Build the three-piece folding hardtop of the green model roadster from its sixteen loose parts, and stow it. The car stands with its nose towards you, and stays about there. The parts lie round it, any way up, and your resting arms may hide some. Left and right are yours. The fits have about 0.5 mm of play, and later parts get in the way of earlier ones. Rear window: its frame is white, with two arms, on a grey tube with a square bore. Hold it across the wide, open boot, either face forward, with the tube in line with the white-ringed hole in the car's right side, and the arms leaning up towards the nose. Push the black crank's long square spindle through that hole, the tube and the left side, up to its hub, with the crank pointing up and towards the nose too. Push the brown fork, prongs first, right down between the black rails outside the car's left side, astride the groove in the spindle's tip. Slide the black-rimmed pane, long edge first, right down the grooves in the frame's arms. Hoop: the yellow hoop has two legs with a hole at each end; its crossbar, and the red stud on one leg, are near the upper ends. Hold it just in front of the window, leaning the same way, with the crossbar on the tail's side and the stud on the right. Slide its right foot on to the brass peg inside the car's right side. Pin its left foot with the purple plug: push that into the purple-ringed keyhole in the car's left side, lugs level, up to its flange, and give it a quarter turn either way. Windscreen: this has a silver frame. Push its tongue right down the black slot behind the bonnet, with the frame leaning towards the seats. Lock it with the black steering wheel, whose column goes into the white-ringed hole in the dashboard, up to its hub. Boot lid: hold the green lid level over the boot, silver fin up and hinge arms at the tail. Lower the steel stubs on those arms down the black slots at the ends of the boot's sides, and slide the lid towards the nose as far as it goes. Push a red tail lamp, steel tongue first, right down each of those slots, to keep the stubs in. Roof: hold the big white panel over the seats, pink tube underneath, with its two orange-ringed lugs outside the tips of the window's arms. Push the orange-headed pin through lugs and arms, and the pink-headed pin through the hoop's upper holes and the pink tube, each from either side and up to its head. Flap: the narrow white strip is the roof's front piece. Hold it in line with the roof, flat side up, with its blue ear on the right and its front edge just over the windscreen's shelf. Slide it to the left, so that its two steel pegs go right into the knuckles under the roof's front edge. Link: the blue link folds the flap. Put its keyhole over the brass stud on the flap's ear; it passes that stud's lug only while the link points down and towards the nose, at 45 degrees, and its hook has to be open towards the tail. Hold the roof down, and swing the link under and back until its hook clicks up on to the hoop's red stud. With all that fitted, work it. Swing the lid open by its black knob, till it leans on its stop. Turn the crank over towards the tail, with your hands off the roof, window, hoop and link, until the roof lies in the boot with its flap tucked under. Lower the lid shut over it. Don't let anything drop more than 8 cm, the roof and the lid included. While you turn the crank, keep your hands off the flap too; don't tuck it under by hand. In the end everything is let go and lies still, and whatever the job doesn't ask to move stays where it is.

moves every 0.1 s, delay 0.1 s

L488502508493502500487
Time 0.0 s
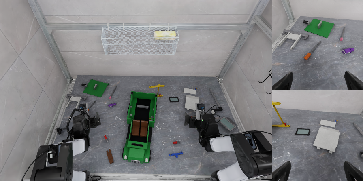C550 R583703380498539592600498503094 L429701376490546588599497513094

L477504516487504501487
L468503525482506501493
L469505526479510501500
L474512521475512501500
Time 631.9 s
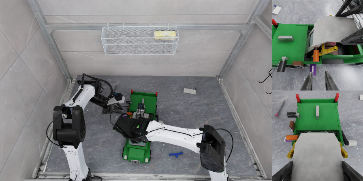C550 R504686356511570571599502484084 L479689372579560489490495401024

R501499501 L499504509505494493500
R502499501 L499502509505494493500
R502499501 L498505506504493492500
R502499501 L498506506503493492500
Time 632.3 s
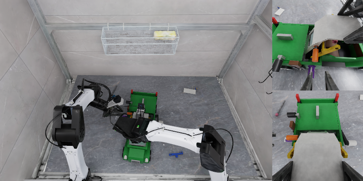C550 R504686356511570571599502484084 L480691373584554493494496400024

R502500501 L498505507503493493500
R502499501 L498500508504495495500
R502499501 L497498507505496497500
R501499501 L497497506505497498500
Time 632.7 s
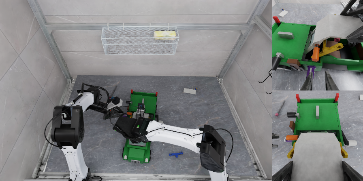C550 R504686356511570571599502484084 L480693373587550496497496400024

R501499501 L496498504504497499500
R501499501 L496498504503497499500
R502499501 L496499504502498500500
R502500501 L496499503502498500500
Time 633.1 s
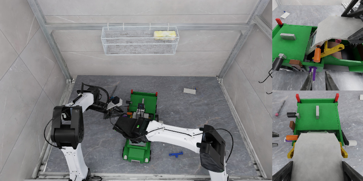C550 R504686356511570571599502484084 L480692374587549497498497400024

R502499501 L496499503502498500500
R501500501 L496499503502498500500
R501499501 L496499503502498500500
R501499501 L496499503502498500500
R501499501 L496499503502498500500
R502499501 L498499502
R502500501
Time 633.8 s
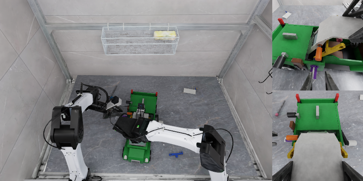C550 R504686356511570571599502484084 L479692374587549499500498400024

R501499501
R501500501
R502500501
R502499501
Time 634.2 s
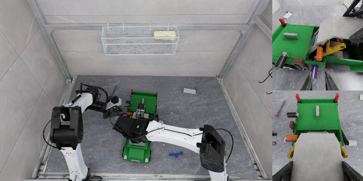C550 R504686356511570571599502484084 L479692374587549499500499400024

R502499501
R501500501
R502499501
R501499501
R501499501
R502499501
R502500501
R501499501
R501500501 L500500500
R502499501
R501499501
R501500501
R502500501
R501499501
R502500501
R501499501
R501499501
R502500501
R501499501
R501500501
hold
hold
R502499501
R501499501
hold
hold
hold
hold
R501500501
R501500501
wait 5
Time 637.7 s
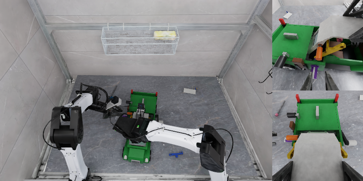C550 R504686356511569571599501483084 L479692374587549499500499400024

hold
hold
hold
hold
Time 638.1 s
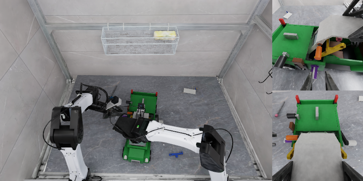C550 R504686356511569572599501483084 L479692374587549499500499400024

L502502500500500500476
L505503500500500500476
L508504500501501500492
L506504500
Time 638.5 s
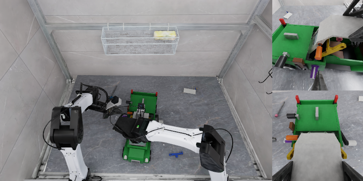C550 R504686356511569572599501483084 L479692375587549500500499400000

L508506498
L510507497
L510507497
L511505498
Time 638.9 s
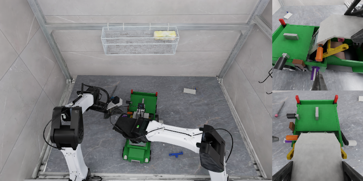C550 R504686356511569572599501483084 L481693375587549500500500400000

L511503499
L509502499
L510502498
L510501498
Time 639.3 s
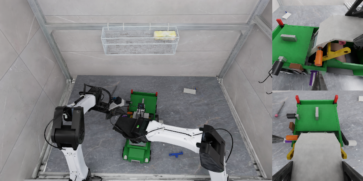C550 R504686356511569572599501483084 L483694374587549499500498400000

L509501497
L509499497
L509499497501500500500
L511499497500501499500
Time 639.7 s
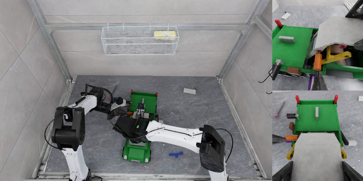C550 R504686356511569572599501483084 L485694374588548499500498400000

L512499497
L512499496
L513498495501502498500
L514496494501503497500
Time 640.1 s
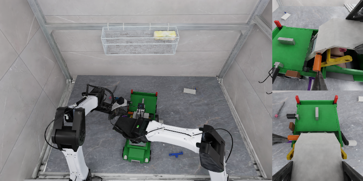C550 R504686356512568572599501483084 L486694374588548499500497400000

L514495493501503496500
L515495493501504496500
L515495492501504496500
L514495493501504496500
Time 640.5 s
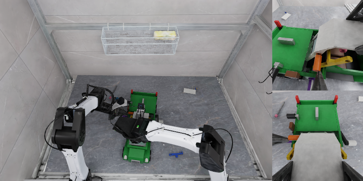C550 R504686356512568572599501483084 L487694374588548499501497400000

L512496494501503497500
L510497496501503498500
L509498496501502499500
L506499497
L503499498
L500500499502501500500
L498500500
L496501501
L495501501502501501500
L496501501
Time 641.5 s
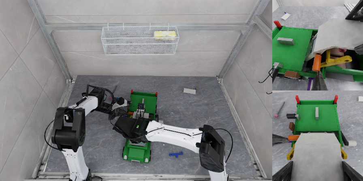C550 R504686356512568572599501483084 L486694373588548499500498400000

L497500502
L498500503
L498500504
L498500504
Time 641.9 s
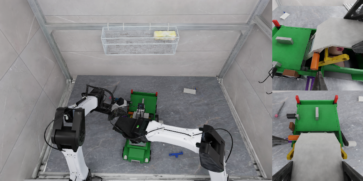C550 R504686356512568572599501483084 L486694373587548498499497400000

L499500505
L499500505
L499500505
L499501504
L499501504
L499501504
L499501504
L499501504
L499501504
L499501504
L499501503
L499502502
